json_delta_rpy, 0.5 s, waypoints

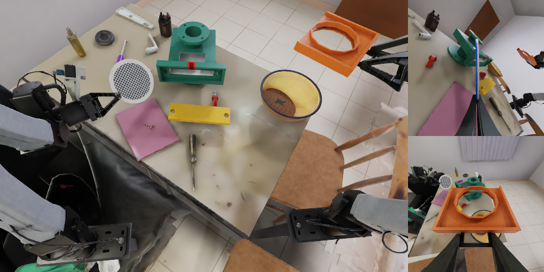R 274 -322 322, 64 61 -47, 70 -71 2, 52. L 368 245 116, 53 -84 -12, -57 -45 68, 4. Camera -26 46 605, 46 -7 -89, -8 -100 4

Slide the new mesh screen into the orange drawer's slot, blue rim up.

{"right": {"position": {"x": -12.4, "y": 39.8, "z": -50.9}, "rotation": {"roll": 0.7, "pitch": 0.0, "yaw": 12.7}, "grip": 0.13}, "left": {"position": {"x": -32.3, "y": -68.5, "z": 45.5}, "rotation": {"roll": 6.1, "pitch": -15.9, "yaw": -11.1}, "grip": 0.00}}
